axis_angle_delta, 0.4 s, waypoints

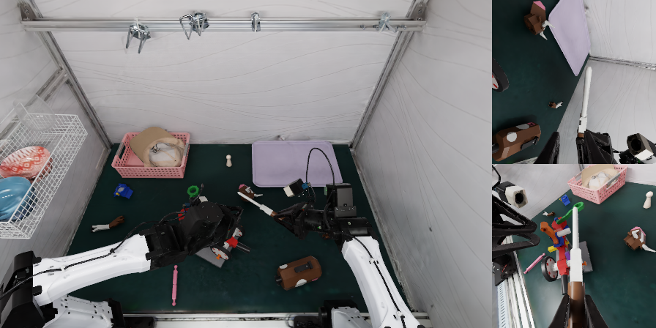R 245 -159 231, 36 82 -45, 77 -53 -36, 15. L 245 -40 247, 66 -57 -48, 39 -28 87, 22. Camera -125 -61 900, 65 -1 -76, -1 -100 0

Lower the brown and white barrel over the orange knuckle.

right position: 6.8 -4.1 -1.7; rotation: -0.14 -0.93 0.34 29.6; gripper: 0.0
left position: -5.2 1.5 -1.4; rotation: 0.75 -0.42 -0.51 14.2; gripper: 8.2
